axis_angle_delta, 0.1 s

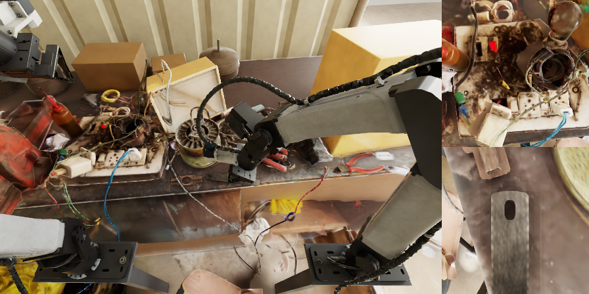R 218 -31 25, 1 38 -93, 98 -17 -6, 21. L 278 353 313, 47 1 -88, 0 -100 -1, 93. Camera -85 -5 552, 62 1 -79, 1 -100 -1

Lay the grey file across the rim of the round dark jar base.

right position: 1.8 -2.6 5.8; rotation: 0.24 -0.17 -0.96 14.9; gripper: 0.0
